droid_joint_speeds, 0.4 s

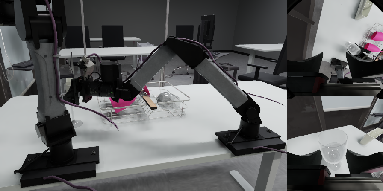R joints 68 139 91 47 3 0, 256 309 127, 42 91 -1, 91 -42 -1, 77. L joints 33 85 112 -86 5 10, 243 456 326, 47 19 -86, 36 -93 -1, 87. Camera -539 190 401, 92 -21 -34, -22 -98 0

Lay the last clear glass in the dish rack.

[-0.01, -0.01, 0.00, -0.01, -0.03, 0.00, 0.16, 0.00, 0.00, 0.00, 0.00, 0.00, 0.00, 0.00]
